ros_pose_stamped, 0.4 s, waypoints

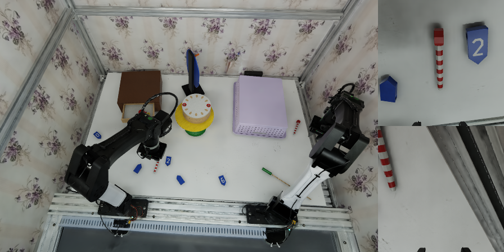R 334 -513 88, -1 0 -100, -50 -87 0, 27. L 192 189 95, -11 4 -99, -24 -97 -1, 28. Camera -140 16 950, 50 3 -86, 5 -100 -1
right_pose: {position: {x: 0.3345, y: -0.5128, z: 0.0881}, orientation: {x: -0.967, y: 0.256, z: 0.006, w: 0.001}}
right_gripper: {position: 0.0268}
left_pose: {position: {x: 0.1922, y: 0.1887, z: 0.0945}, orientation: {x: -0.991, y: 0.118, z: 0.058, w: 0.012}}
left_gripper: {position: 0.0278}

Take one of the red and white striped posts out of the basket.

right_pose: {position: {x: 0.4195, y: -0.4888, z: 0.0883}, orientation: {x: -0.973, y: 0.229, z: 0.007, w: 0.000}}
right_gripper: {position: 0.0264}
left_pose: {position: {x: 0.1922, y: 0.1887, z: 0.0946}, orientation: {x: -0.991, y: 0.118, z: 0.058, w: 0.012}}
left_gripper: {position: 0.0277}
